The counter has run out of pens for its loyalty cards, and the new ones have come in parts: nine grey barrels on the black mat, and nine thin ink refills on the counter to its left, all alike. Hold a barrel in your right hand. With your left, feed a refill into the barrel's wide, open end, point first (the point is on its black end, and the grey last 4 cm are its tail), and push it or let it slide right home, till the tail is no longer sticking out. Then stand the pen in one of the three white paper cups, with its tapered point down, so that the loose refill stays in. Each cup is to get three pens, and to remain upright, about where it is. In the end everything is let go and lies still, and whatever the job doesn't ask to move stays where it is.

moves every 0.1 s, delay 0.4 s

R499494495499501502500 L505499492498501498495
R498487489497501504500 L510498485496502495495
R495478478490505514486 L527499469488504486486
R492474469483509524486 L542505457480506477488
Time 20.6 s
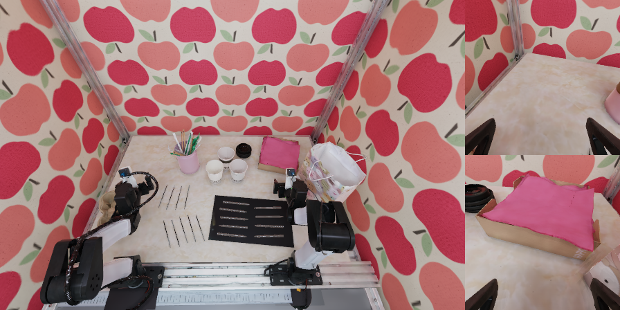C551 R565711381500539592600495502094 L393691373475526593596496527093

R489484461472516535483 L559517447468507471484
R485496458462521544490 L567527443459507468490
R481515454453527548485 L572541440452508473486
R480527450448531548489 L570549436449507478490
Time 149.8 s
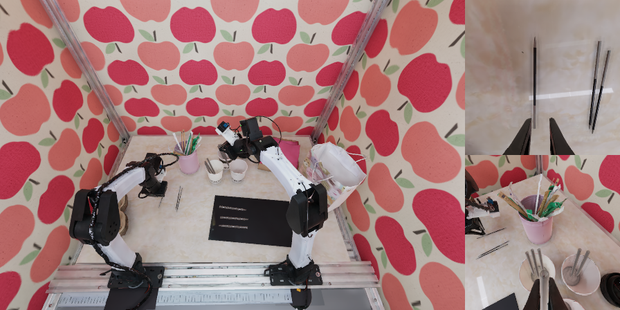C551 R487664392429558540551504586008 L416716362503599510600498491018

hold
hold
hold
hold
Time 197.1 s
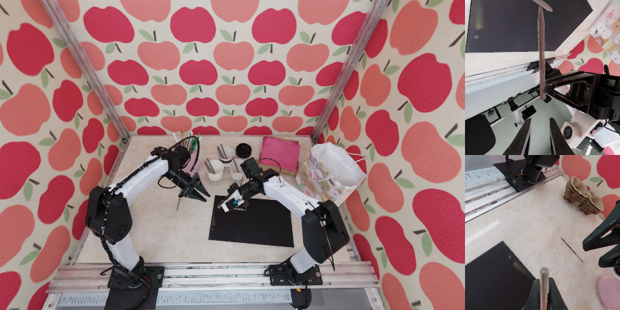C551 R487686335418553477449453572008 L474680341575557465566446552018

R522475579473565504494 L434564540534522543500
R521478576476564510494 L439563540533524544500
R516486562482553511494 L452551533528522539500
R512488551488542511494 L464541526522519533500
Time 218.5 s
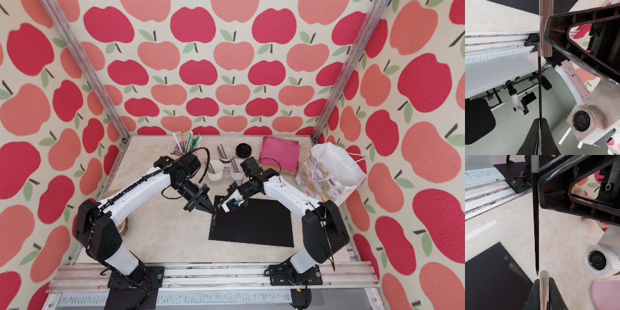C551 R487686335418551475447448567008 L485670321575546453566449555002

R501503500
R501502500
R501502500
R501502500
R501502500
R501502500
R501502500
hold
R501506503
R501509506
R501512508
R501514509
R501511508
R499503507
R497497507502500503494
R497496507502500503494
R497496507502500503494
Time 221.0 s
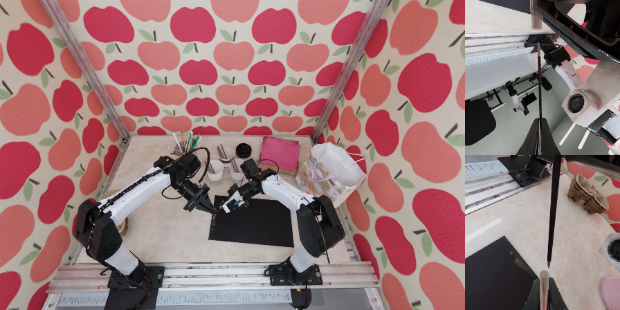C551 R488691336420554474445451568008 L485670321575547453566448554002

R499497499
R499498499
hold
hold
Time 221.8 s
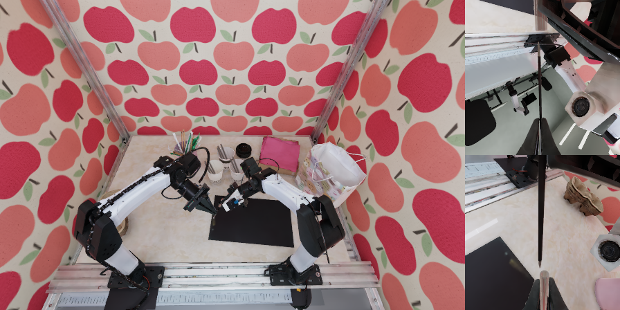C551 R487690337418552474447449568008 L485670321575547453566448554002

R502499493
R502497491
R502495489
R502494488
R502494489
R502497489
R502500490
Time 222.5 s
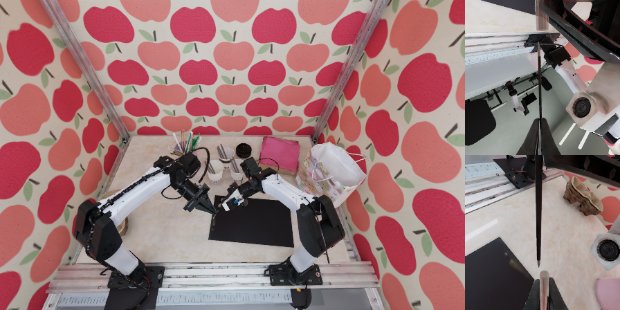C551 R487689337418552475447450568008 L485670321575547453566449554002

R502501491
R502501491
R502501491
R502500493
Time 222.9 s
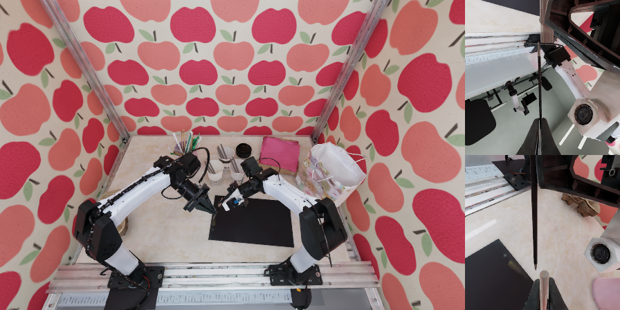C551 R487687337418551475448449568008 L485670321575547453566449554002

R502500497
R501501499
R501502500
R501502500
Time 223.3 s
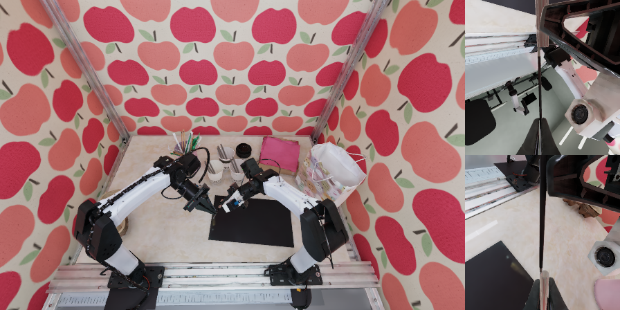C551 R487687335418551475447449568008 L485670321575547453566449554002

hold
hold
hold
R500501499
R499501498
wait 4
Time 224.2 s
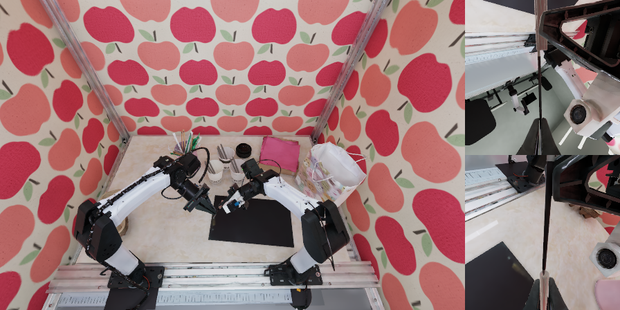C551 R487687334418551474447449568008 L485669321575547453566449554002

hold
R499499501
R498498501
R498498501
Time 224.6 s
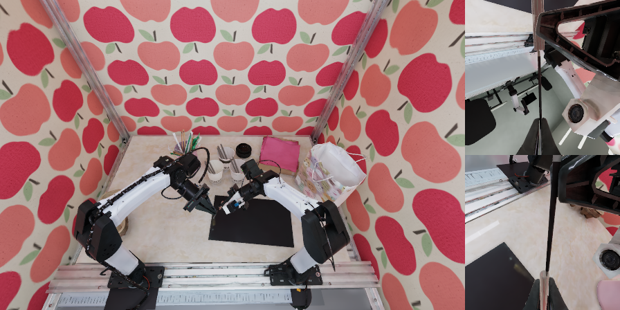C551 R487688333418552474447450568008 L485669321575547453566449555002

R498498501
R499498501
R499498501
R499498501
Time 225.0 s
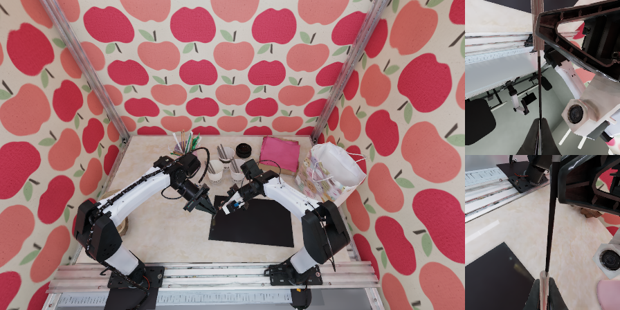C551 R487688333419552474447450568008 L485669321575547453566449555002

R499498501
R499498501
R499498501
R499498501
R499498501
R499498501
R499498501
R499498501
R499498501
R500498501
R500498501
R499498501
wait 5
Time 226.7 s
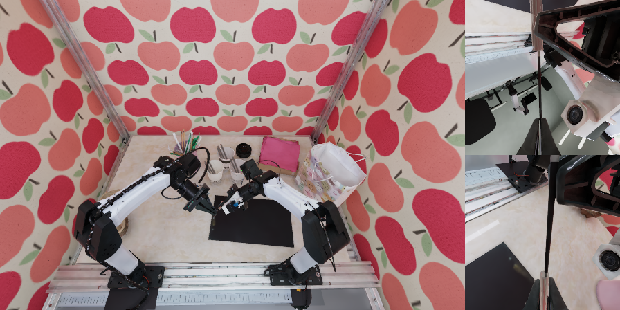C551 R487688334418552475447450568008 L485669321575546453566449555002

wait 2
R501500498
R501499497
R501499497 L500502502
R501498497 L500504503
R501498497 L501509507
R501499497 L501513511
R501499498 L502519515
R501500498 L503522517
R501500498 L503520515
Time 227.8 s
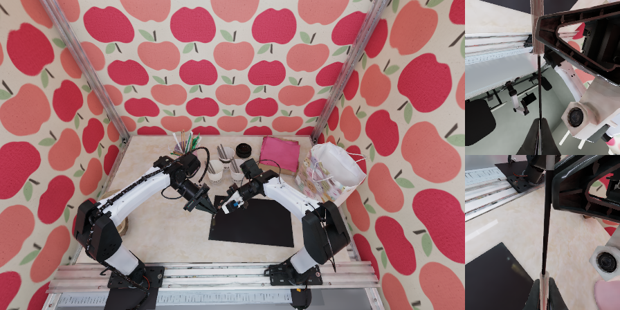C551 R487687334418552475447449568008 L485669321575546453566448555002

L502518513
L502513510501501500514
L501511508501501500505
L500508506501501500507
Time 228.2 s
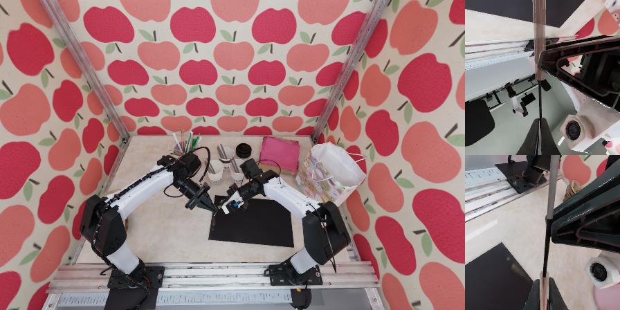C551 R487687334418552475447449568008 L485674325575546453566449556002

R500502499 L500505506
R500502499 L495501508501500500508
R500502499 L490499511
R501500500499502499494 L474497516507499503507
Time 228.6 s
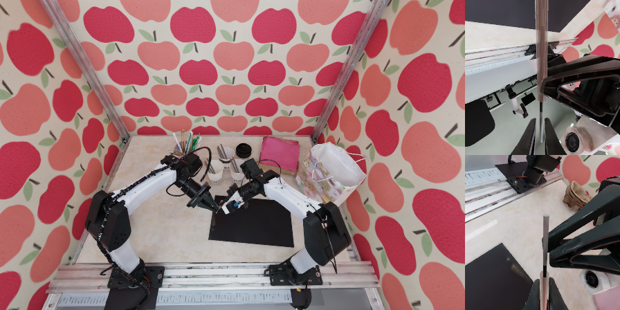C551 R487686333418552475447449568008 L486677327575546453566449556008

R502498502498503498494 L460497517512499507505
R505488513494514494494 L444507513524503515505
R509479524490524491494 L433515508534507521500
R514466546485539489494 L425526500541514528500
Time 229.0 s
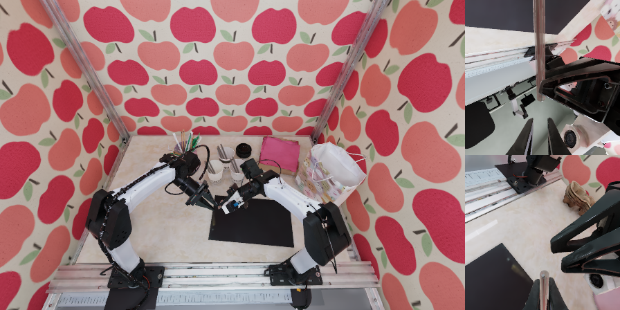C551 R487686333418552475447449568008 L483677330576546455565448556015

R518458566482552488494 L419539496542519533500
R521459582479561492494 L419551496540524539505
R522465588476565496494 L419556500539528542505
R521472586476565503494 L427550505537531542505
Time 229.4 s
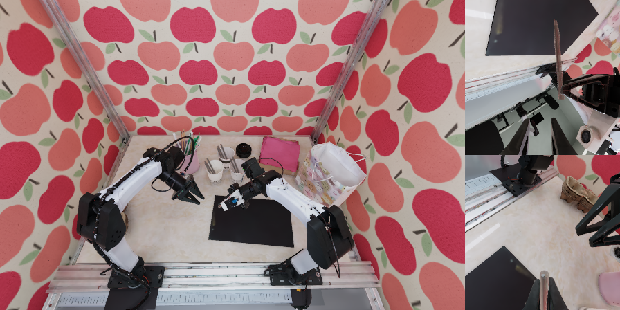C551 R488682335418553480454458578008 L468679337570564469570444544021

R519474585479564509494 L433542510535533541500
R514482570484553510494 L450528514528528533500
R511485558490542510494 L463518515521522527500
R508486544497528507494 L478509515514514518500
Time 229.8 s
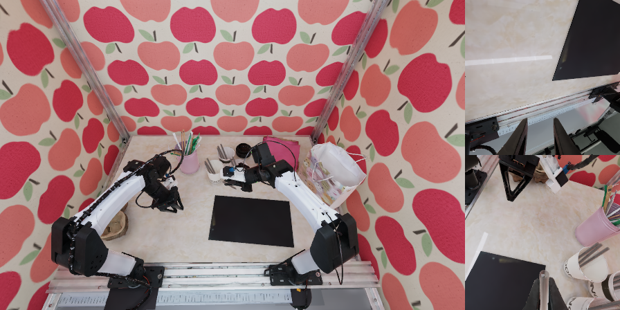C551 R493670354420558512500479598008 L445692332539591487592462510026

R506486534502518504494 L486504513510509511500
R504487528506511502494 L492501509506506507500
R503487525507508501494 L494500507505504505500
R503487523508507500494 L495500505504503504500
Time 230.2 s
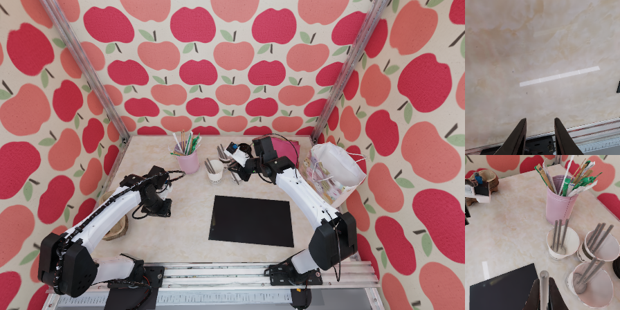C551 R496667368427559535545502589008 L431701332510599503598491482028

R503488523508506500494 L496500505503503504500
R502489519508505500494 L497500503502502503500
R502492513506503500494 L498500502
R500495506504501500494
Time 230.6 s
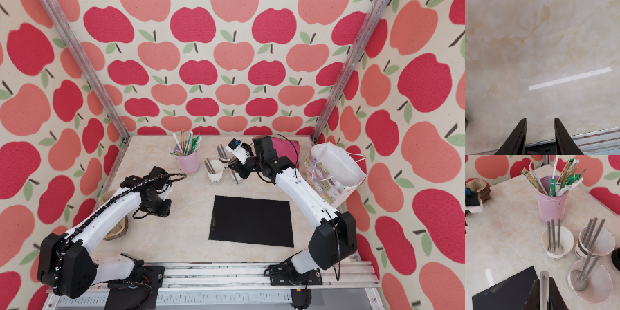C551 R497666371429559539552506585008 L430701334506600507597496477028

R500497503
hold
hold
hold
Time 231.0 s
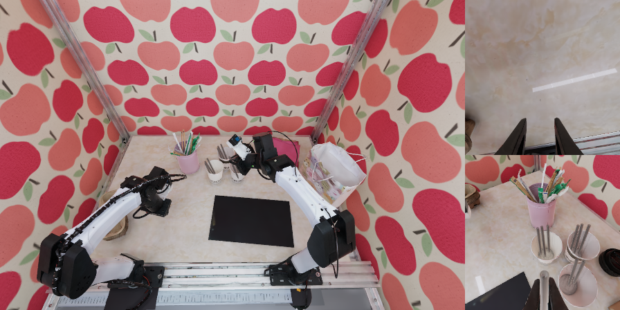C551 R498664376431556546556501583008 L429701335503600509597500475028

hold
hold
hold
hold
